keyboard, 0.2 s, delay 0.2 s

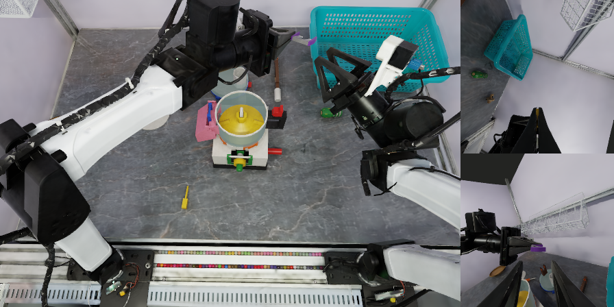R 168 398 351, -63 -31 71, 65 30 70, 42. L 99 397 412, 82 25 52, 6 -93 36, 3. Camera 693, -3 92 38, 100 3 0

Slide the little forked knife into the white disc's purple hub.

R> a8 f3 w8 q2 L> x3
